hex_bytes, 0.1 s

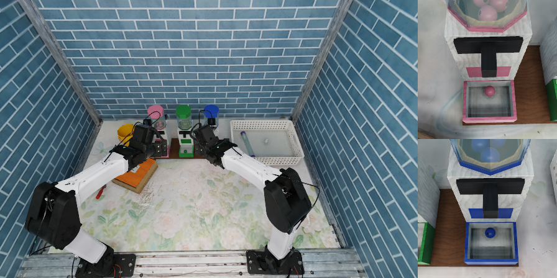R 13 698 547, -1 66 75, 100 0 1, 92. L -239 701 544, 0 67 74, 100 0 0, 91. Camera 867, 0 77 64, 100 0 0

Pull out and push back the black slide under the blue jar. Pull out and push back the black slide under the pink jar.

800800800800800800005800800800800800800000
